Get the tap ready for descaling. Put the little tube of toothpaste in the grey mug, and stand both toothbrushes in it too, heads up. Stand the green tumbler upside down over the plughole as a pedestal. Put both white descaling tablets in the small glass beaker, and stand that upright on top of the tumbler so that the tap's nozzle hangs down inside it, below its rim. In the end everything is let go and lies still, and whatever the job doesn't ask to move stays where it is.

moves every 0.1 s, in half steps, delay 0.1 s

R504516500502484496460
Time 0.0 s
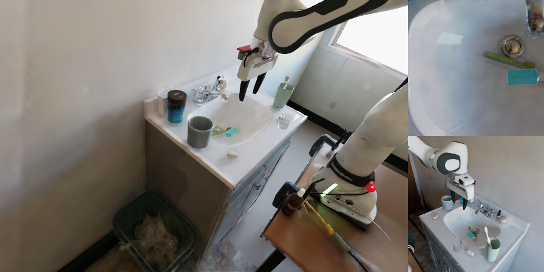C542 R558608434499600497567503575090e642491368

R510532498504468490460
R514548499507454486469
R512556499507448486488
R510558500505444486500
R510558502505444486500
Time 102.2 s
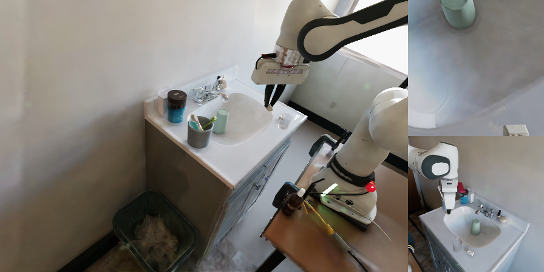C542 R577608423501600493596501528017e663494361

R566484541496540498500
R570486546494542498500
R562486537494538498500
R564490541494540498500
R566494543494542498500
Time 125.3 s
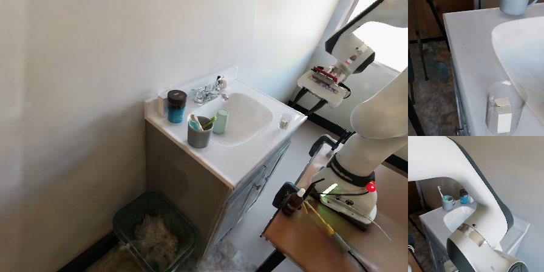C542 R622625448440569460445500583067e647493392

hold
hold
hold
hold
hold
hold
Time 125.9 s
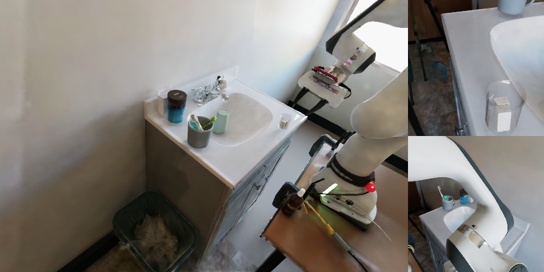C542 R623625448439569460446500584067e647493392

hold
R479518487
R459536474
R455538472
R452546466
R456544468
R459544472
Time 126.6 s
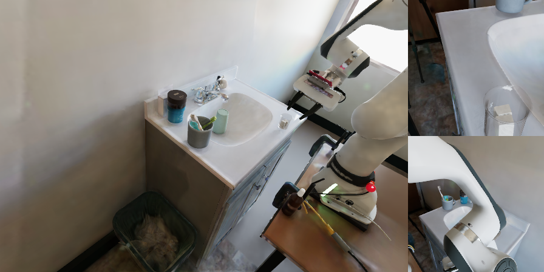C542 R616629445439569461447501585067e646493392

R467542474
R473540479502496500500
R479536483
R483532485
R487530487502494500500
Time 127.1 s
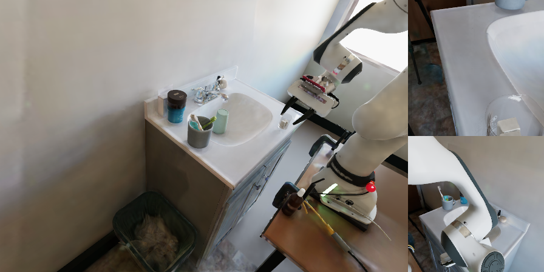C542 R610634441439569462449501586067e644494393

R487528489502494500500
R488526491502494500500
R490524492502492500500
R492524492502492500500
R494522494502492502500
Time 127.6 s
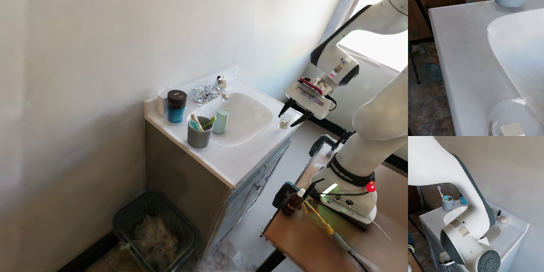C542 R608636440439569462449501586067e643494394

R496520494502494502500
R496520496502494502500
R496518496502494500500
R496518496502492500500
R496518496502492500500
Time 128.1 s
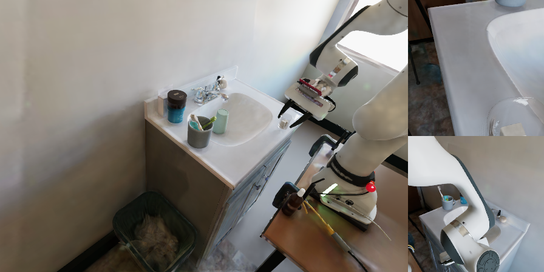C542 R608637440438569463449501586067e643494394

R498516496500494500495
R498512498500496500495
R500510500502496500490
R500508500502496500490
R500506502500498500490
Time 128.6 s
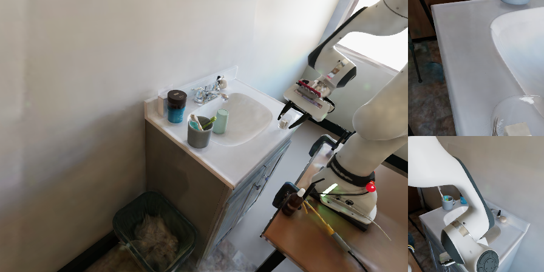C542 R608639439439570462447500585058e642494396

R498502502500498500490
R500500504500500500490
R500498504500500500490
R500498504500500500490
R500500502500500500490
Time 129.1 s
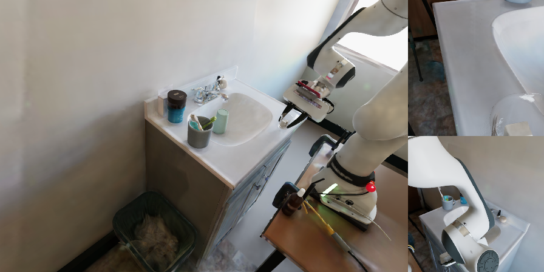C542 R608639439440570461446500584043e641495396

R500500502500500500495
R500500500500500500495
R500500500500500500495
R500500500500500500505
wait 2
R490474507500502494500
R479448515503504488500
R456452530507508476500
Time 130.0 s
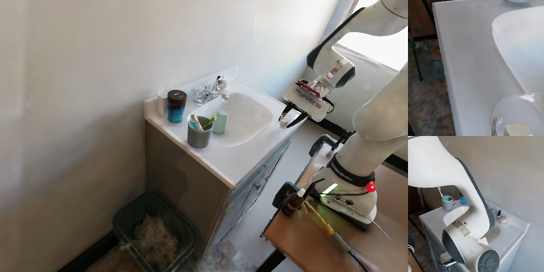C542 R607639440440570461446500584043e641495396

R436460539512512465500
R445472527510510468500
R441486525510512464500
R442496529510516462500
R459500526510514468500
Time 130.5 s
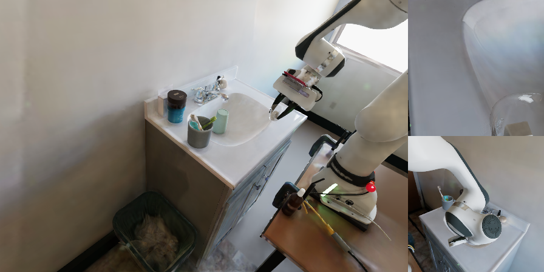C542 R596635447452582469451504587043e640493389

R450500532512516467500
R446502539514518463500
R458502536510516468500
R448508539512516467500
R446514547514518465500
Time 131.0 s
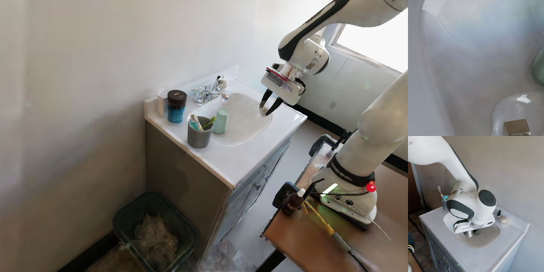C542 R585636453467592479459506591043e636493389

R458514542511516471500
R450516544513518471500
R452514544513518471500
R456514546513518471500
R466510534509514478500
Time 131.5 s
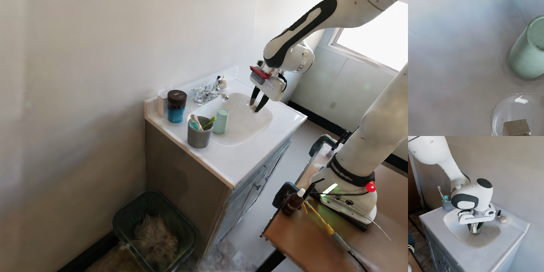C542 R576638460484598489467505594043e630495393

R472510531509514482500
R479508529509512484500
R483506529509512484500
R483506527509510486500
R487504523509510488500
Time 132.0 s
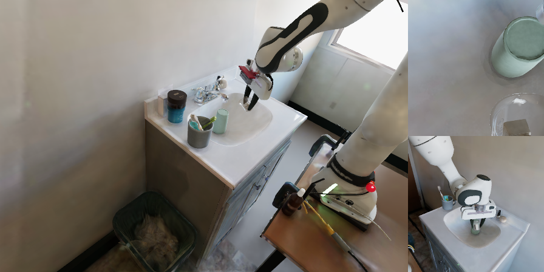C542 R569639464494600495473503596043e625497396

R489504523507510488500
R493504522507510488500
R493502524507508488500
R497502520506508490500
R503500516504506492500
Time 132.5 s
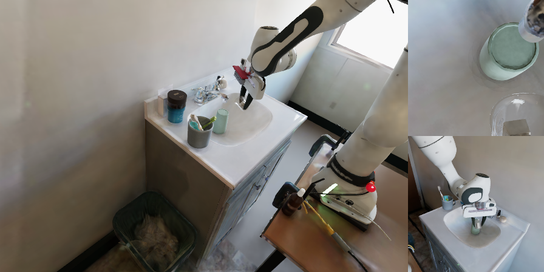C542 R565640466499600499475501597043e622498398

R509498512502506494500
R513498511502506494500
R514496509502506494500
R514496509500504494500
R510496504
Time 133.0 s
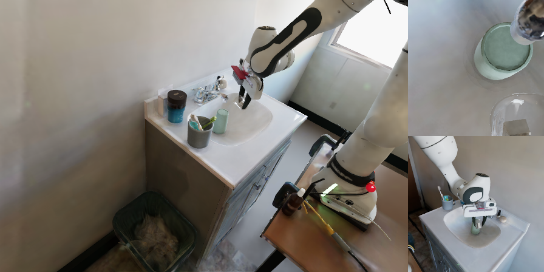C542 R565640467500600500477500597043e620499399

R508498502
R504498500
hold
hold
hold
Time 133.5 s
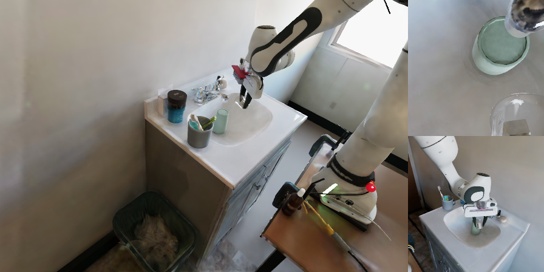C542 R566640468502600500478500598043e620499399

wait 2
R482504495
R464508490
R449512485
R439514483
R443514485
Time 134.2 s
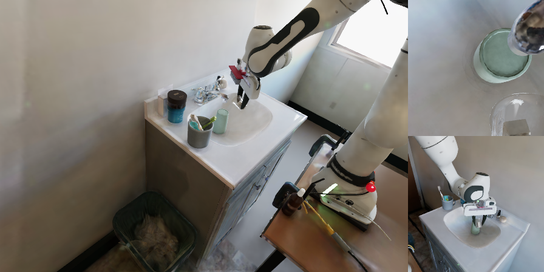C542 R562641466502600500478500598043e619499399

R448512489
R460508494500502502500
R468506496
R472502499500500506500
R474500497498500510500
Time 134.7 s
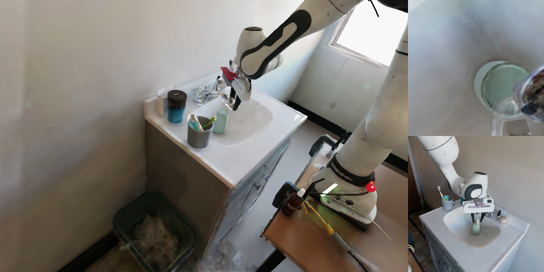C542 R554642464502600500478500598043e615501401

R472498497495500520500
R472498497493500530500
R476498501494498536500
R484500505494498540500
R492502504496498540500
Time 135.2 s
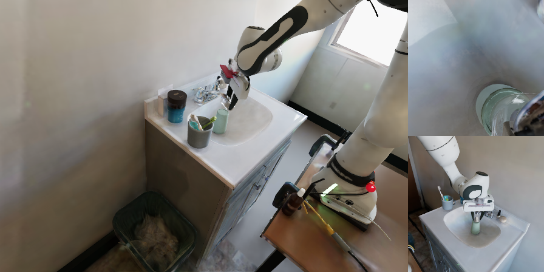C542 R548641463490599496479502598043e615502402

R494504504498498540500
R498504504498498538500
R500504504500498538500
R502506504500498536500
R502506506500500536500
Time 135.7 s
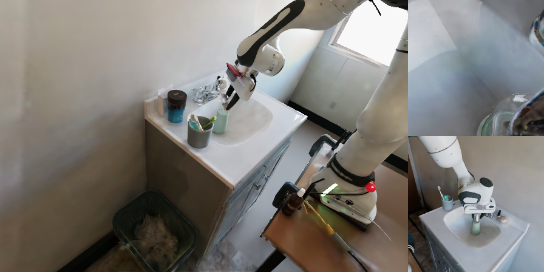C542 R545642463467594489479504598043e619502405

R504506504502500534500
R504506504500500534500
R504506502500500534500
R502506500498498536500
R498506500498498536500
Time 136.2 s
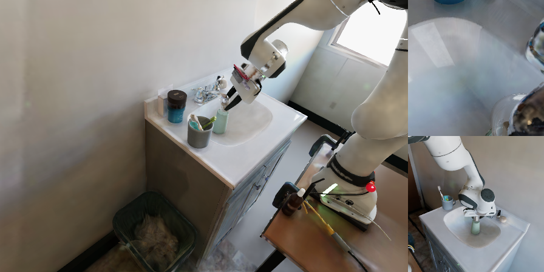C542 R544642462447584486479503598043e622503409

R496504502498500536500
R494508504498500532500
R494512504499500526500
R498512504501500516500
R500508506503502510500
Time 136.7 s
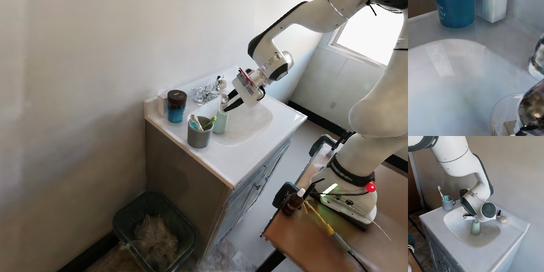C542 R542643461432571482478503597043e625505414

R502504506506502506500
R504500504506502504500
R506500504
R508500504
R510502504
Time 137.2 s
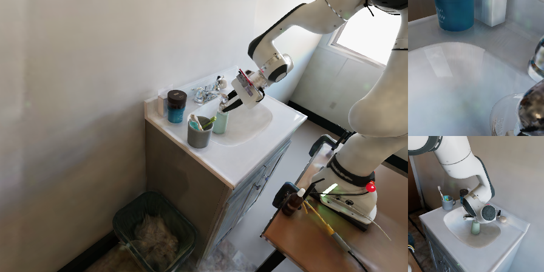C542 R541643461430569483478502597043e625506416

R510504502
R510506498
R506506494
R504504494
R502502496
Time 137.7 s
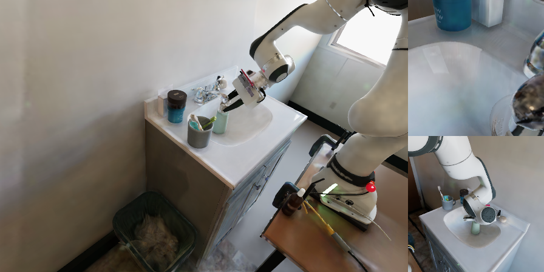C542 R542644462429568484478500598043e626506417

hold
hold
hold
hold
hold
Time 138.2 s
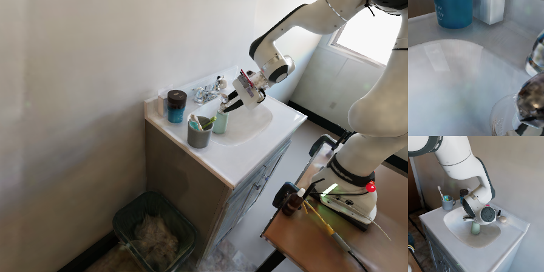C542 R542644462429569484478500598043e626506417

hold
R500498500500500498517
R500498500500500498517
R500498500500500500512
hold
hold
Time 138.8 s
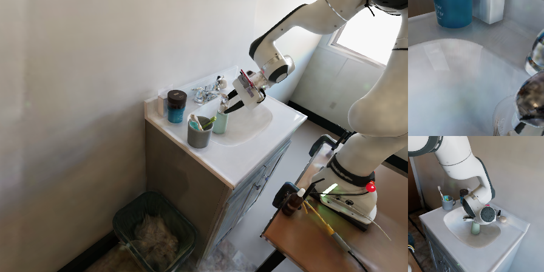C542 R542644462430569484478500598059e626506416

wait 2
R514484503500500494500
R530472505501500488500
R546452508503500480500
R556434507505500472500
R562412505508500464500
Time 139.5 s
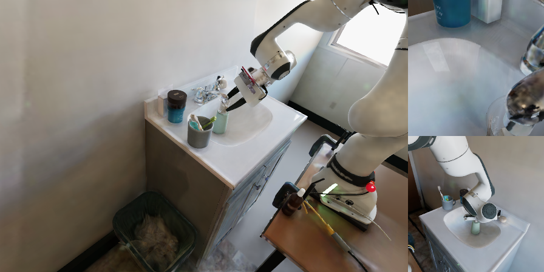C542 R545641464433573485478500598060e627503412

R566394503508500458500
R570382501510502454500
R572378500510502454500
R557414491506502468500
R543454484499502480500
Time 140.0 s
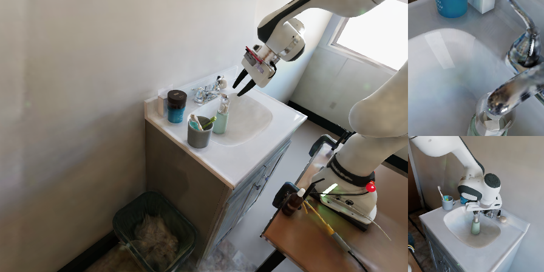C542 R553623467451587490477498597060e630495394

R531490484495502490500
R525512485492500494500
R519516489492500496500
R514514491492498496500
R508510494494498498500
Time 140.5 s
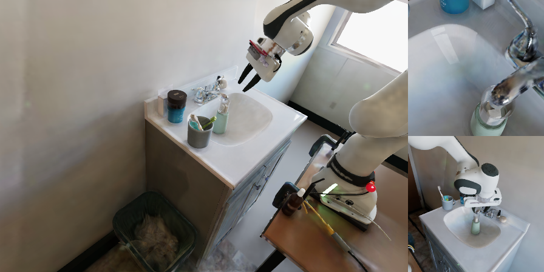C542 R558617466458590493479498598060e632493385

R502506498
hold
R498502502
R498502504
R498500504
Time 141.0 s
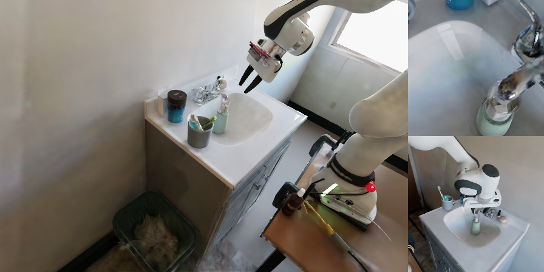C542 R559617465459591491478500598060e632493385

R498500506
R496498506
R496498506
R498498506
R498500504
hold
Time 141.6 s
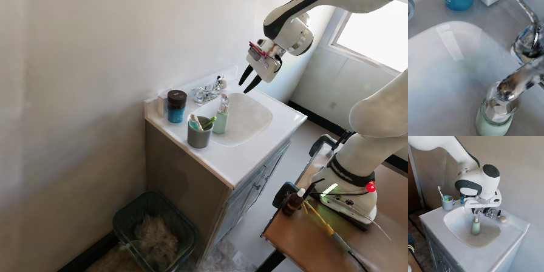C542 R559617465458590490478500598060e632493386

hold
hold
hold
hold
hold
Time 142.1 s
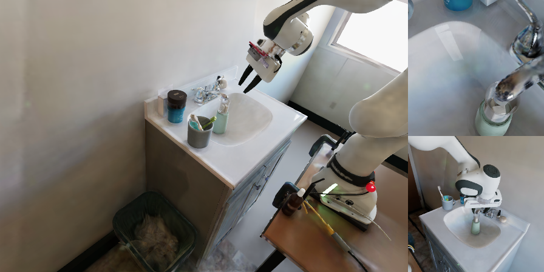C542 R559618466458590490478500598060e632493386

hold
hold
hold
hold
hold
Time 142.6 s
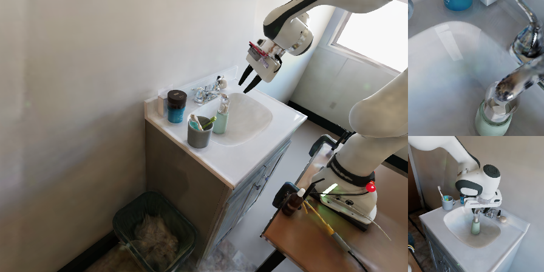C542 R559618466458590490478500598060e632493386

hold
hold
hold
hold
hold
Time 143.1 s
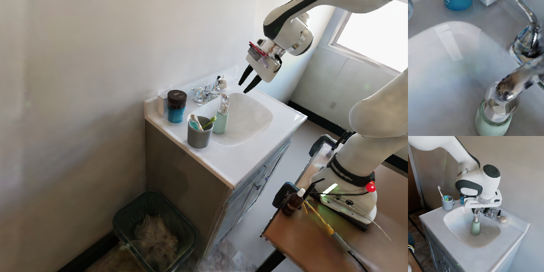C542 R559618466458590490478500598060e632493386

done
